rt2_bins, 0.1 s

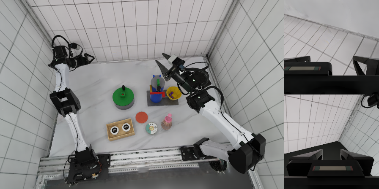R 336 -92 445, 70 66 27, -58 75 -33, 40. L 625 340 176, 63 -57 -52, 29 80 -53, 95. Camera -121 13 933, 50 -2 -86, -7 -100 -2

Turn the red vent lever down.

0 112 135 124 124 146 128 149 128 128 128 128 128 128 0
